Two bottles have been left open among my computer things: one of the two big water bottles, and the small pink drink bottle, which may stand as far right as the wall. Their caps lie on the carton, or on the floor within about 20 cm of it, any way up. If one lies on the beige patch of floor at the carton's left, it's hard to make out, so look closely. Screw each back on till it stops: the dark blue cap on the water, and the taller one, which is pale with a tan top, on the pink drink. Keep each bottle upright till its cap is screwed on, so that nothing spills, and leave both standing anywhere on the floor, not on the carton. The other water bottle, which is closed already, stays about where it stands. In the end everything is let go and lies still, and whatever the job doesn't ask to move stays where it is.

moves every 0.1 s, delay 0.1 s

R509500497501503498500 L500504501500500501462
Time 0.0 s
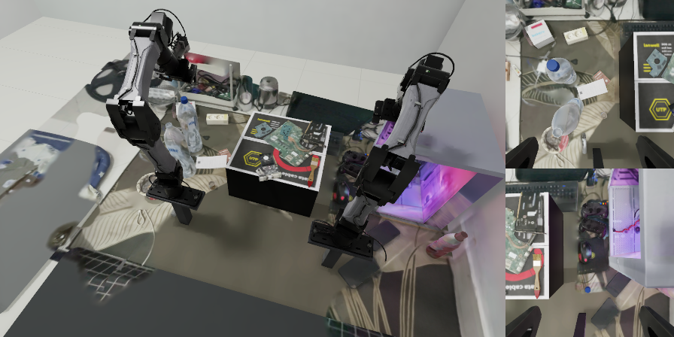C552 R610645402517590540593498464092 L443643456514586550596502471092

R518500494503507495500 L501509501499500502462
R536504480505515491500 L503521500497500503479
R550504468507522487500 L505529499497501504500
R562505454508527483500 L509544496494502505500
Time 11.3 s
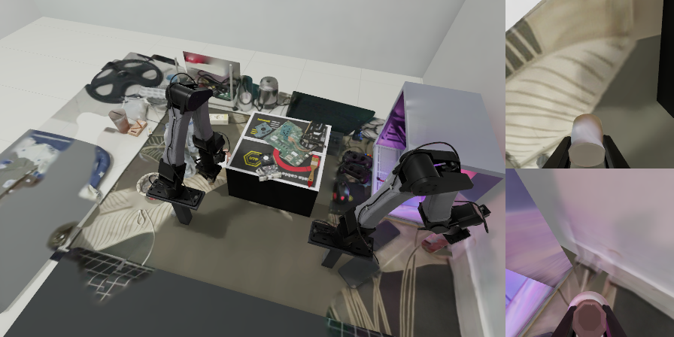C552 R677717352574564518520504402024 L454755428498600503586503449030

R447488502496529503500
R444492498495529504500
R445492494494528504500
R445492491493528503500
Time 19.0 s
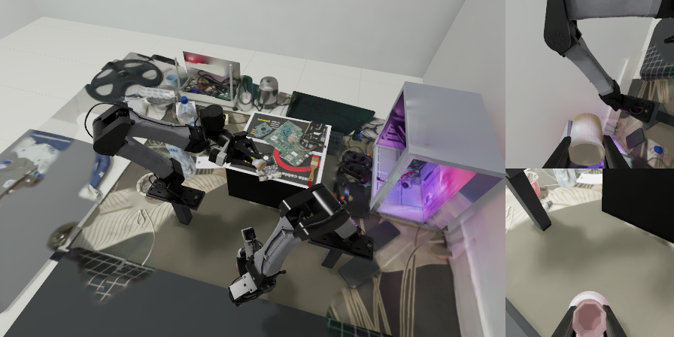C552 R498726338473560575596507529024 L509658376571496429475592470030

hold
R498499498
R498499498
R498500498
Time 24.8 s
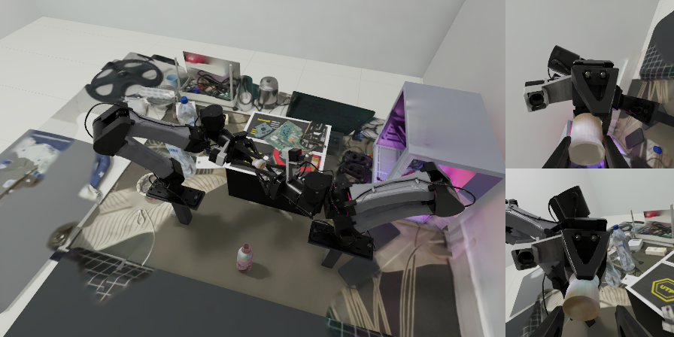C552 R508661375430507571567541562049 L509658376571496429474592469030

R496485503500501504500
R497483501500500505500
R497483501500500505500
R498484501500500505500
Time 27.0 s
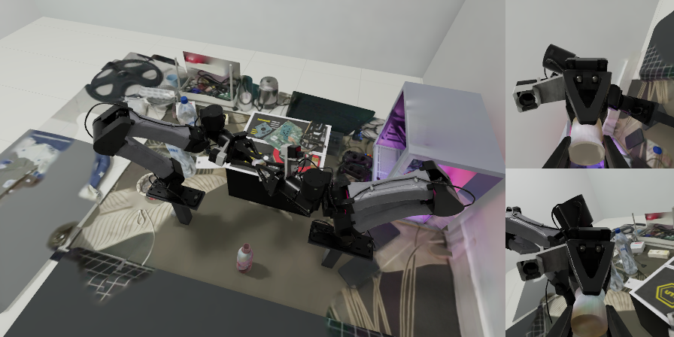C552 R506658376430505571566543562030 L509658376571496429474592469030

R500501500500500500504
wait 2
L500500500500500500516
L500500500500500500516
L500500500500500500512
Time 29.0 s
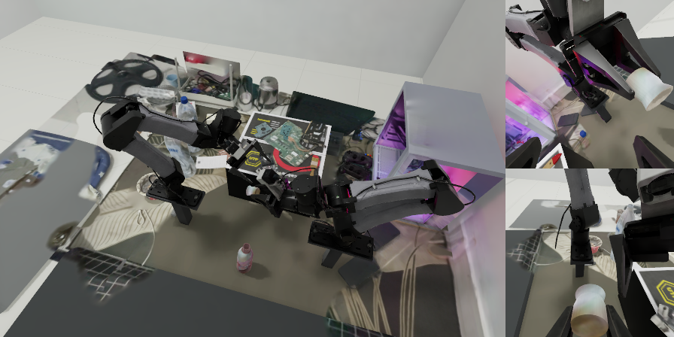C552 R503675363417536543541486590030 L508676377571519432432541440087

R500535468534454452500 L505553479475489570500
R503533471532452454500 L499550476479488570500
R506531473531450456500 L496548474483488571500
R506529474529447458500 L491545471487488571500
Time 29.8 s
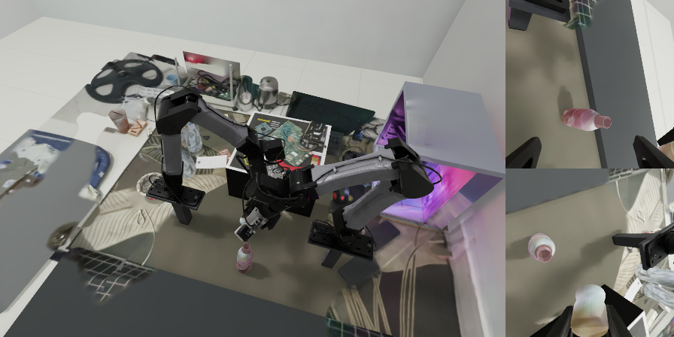C552 R496690352448585512430450551030 L509700358521566428468435431087

R517530476516437462500 L475536472503485572500
R517529479513440466500 L471535475506484572500
R517527481510443469500 L468534477508484573500
R515520484507455476500 L465533481510483573500
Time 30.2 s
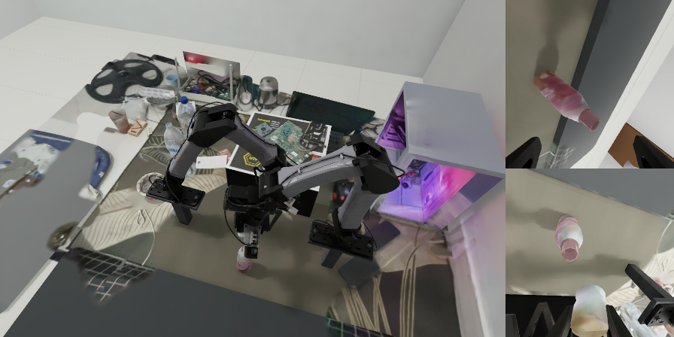C552 R492699346472596504404472495030 L508711349484570431522434428087

R511514486505465482500 L463531484511482574500
R513506490502478487500 L465528487511482568500
R515502494501486490500 L469523489511482562500
R517501496501492491500 L476515491508485547500
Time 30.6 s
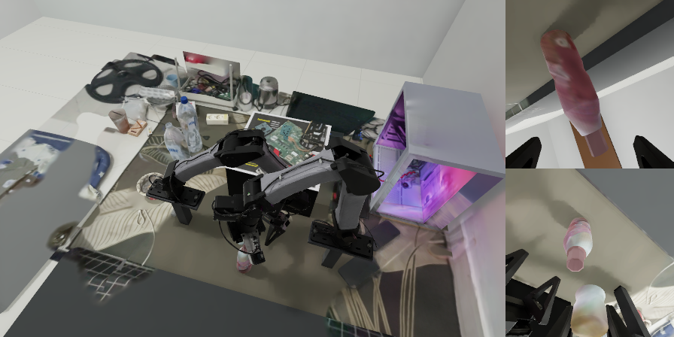C552 R489703342482598502408484464030 L504726344454559434564470429087

R517501496500495491500 L483510493506488535500
R517501496500496491500 L487499494503492524500
R516501496500497491500 L490493494501494517500
R515502496500497492500 L490490494499496514500
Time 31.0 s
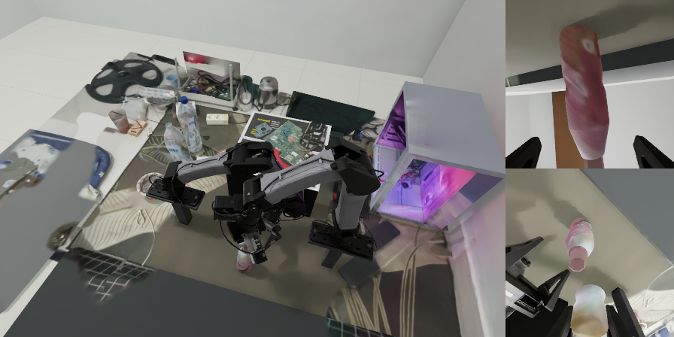C552 R490703342483599502409485460030 L503733343446552434575493434087

R513502497500498493500 L490490494499496513500
R511502499500499495500 L490490494498497512500
R507501500500500497500 L489491495498497512500
R503501500 L489492496498498511500
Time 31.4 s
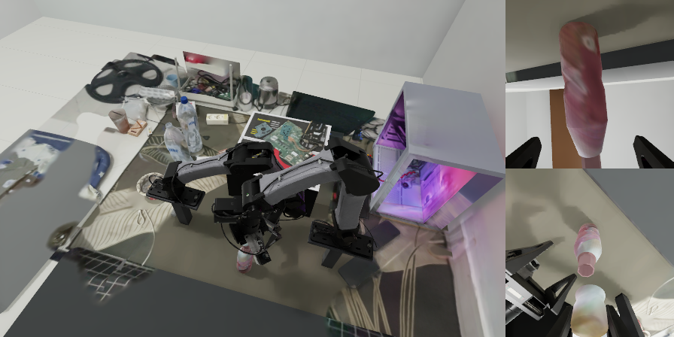C552 R493703341489599502410490458030 L503732343446550433576495435087

L491493497499498509500
L494494498500499506500
L497496499
L498498500
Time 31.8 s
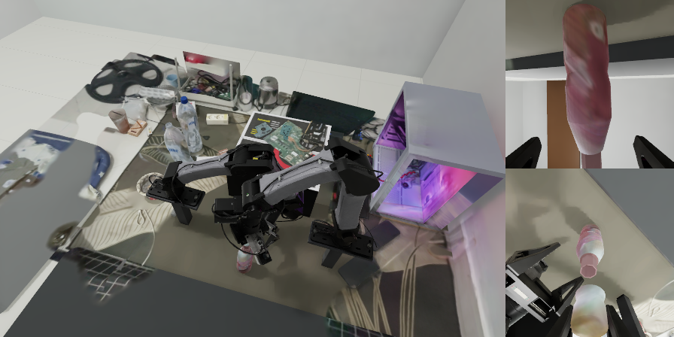C552 R493703341489599502410491458030 L501730342443545431577501437087

hold
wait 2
R498502500 L501503499500500498500
R497504500499501501500 L501506497
R496508500 L500510493499500496500
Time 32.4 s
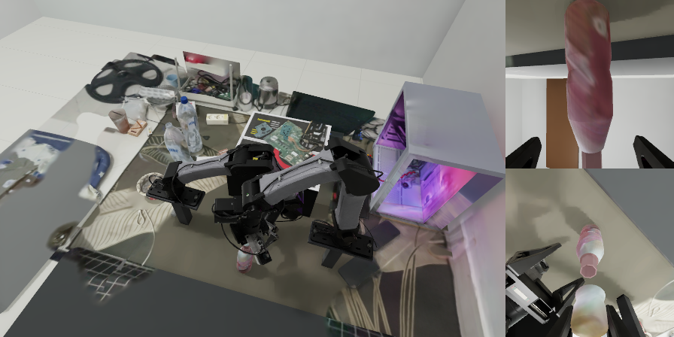C552 R493704341489599502410491458030 L501730341443544431578502437087

R495513501497502502500 L498515488499500495500
R496518502497503502500 L494519483499500495500
R497522503496503501500 L491522481499499495500
R497522504497503501500 L490521479499499495500
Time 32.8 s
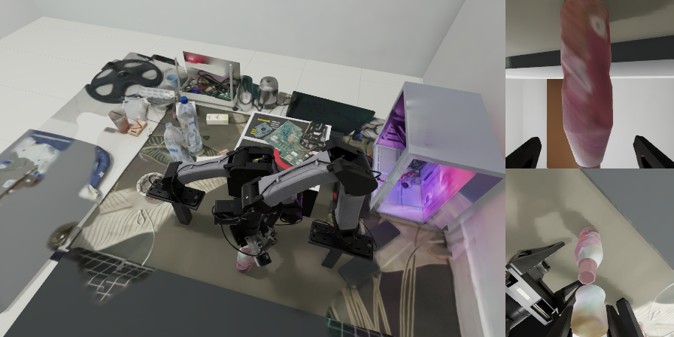C552 R493707340490599500410491459030 L499732338442544432577502436087

R497521506497504501500 L491520479498498495500
R498516506498504501500 L493517481498499495500
R499512506498503501500 L494514482498498495500
R498508505499503501500 L496511487499499496500
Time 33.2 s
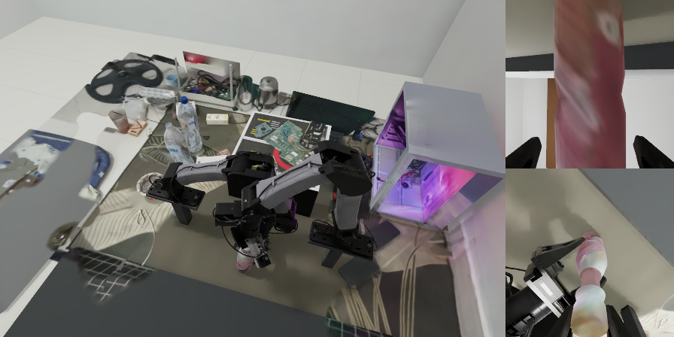C552 R494712340491600497409491460030 L493737332441543432576503436087

R498506504 L496508491500499497500
R499505504 L502505495499499496494
R499504504 L503504498499499495494
R499504504 L504503499498499495488
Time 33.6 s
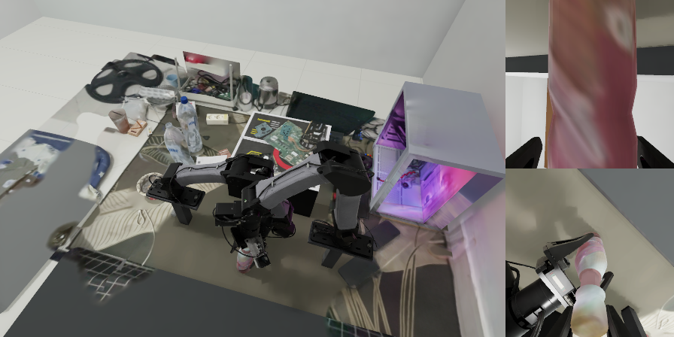C552 R493713340491600497408491461030 L491738329440543433576506436083

R499504504 L504503499498499495489
R499504504 L504503499498499495493
R500503503 L504503499498499495500
L504502499499499495500
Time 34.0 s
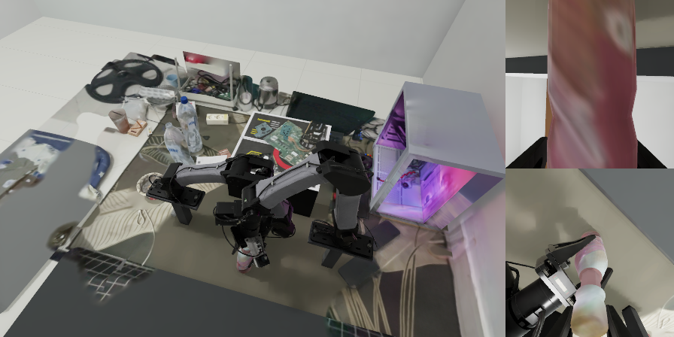C552 R493713341490599497408490462030 L491739329441543432577505436071

L505500499499499496500
L505498499499500497500
L505496499499500497500
L504496499
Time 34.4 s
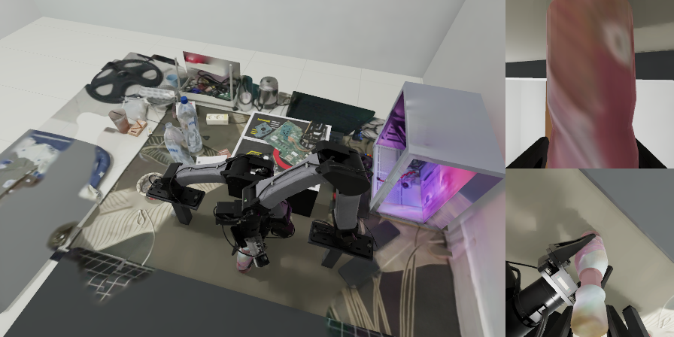C552 R493714341490599497408490462030 L491740329442544432577503436071

L504496499
L503496499
L502497499
L501498500
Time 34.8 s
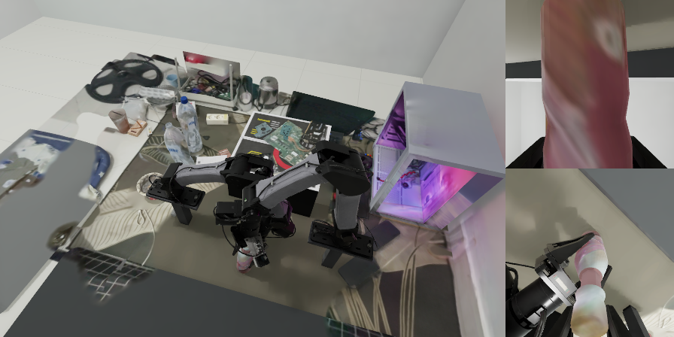C552 R493714341490599497408490463030 L492740329443545431577502436071

hold
hold
hold
hold
R500499501
hold
R500500501
R500500501
R499500501
R499500501
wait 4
R498501500
R498503500
R497504500500499501500
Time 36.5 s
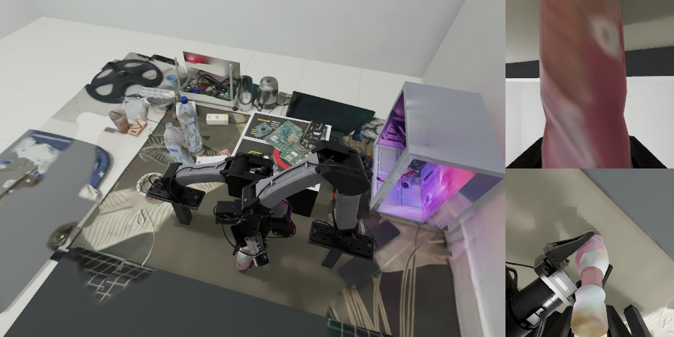C552 R493714342490599497408490463030 L492739329443545431577501436071

R496505500
R494507500
R495511500
R495514500
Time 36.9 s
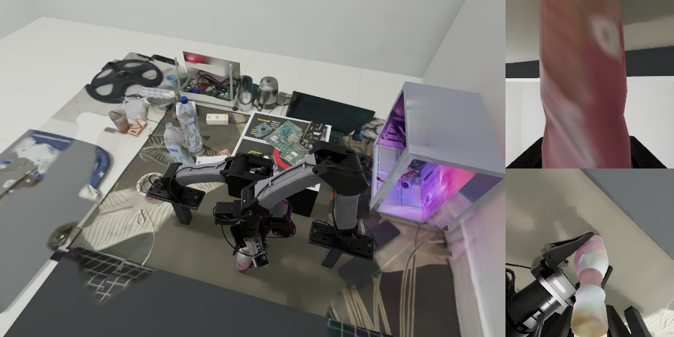C552 R493715342491600497407490463030 L492739329443545431577501436071

R496516499
R496517499
R497517499
R498515499
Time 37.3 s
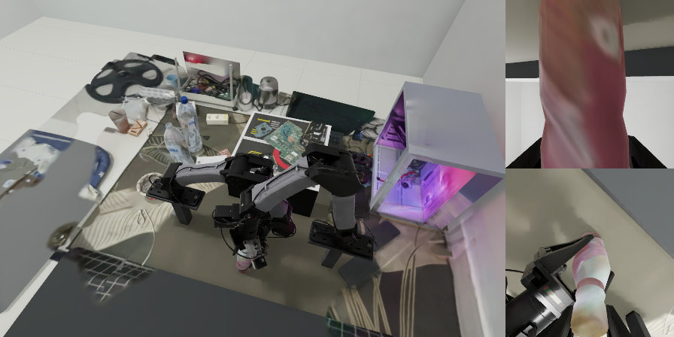C552 R492720342491600497407491463030 L492739329443545431577501436071

R499512499
R501511499500500500500
R503511499
R503511499
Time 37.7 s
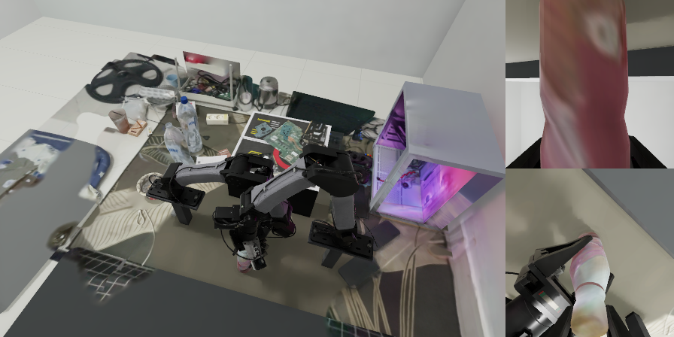C552 R492721342490599497407490463030 L492739329443545431577501436071

R503511499
R503511499
R503511499
R503511499
R503511499
R503511499
R503511499
R503511499
R503511499
R503511499
R503511499
R503511499500499499490 L500500500500500500492
R503511499 L500500500500500500492
R503511499 L501500500500500500484
R503511499 L501500500500500500484
R503511499 L501500500500500500484
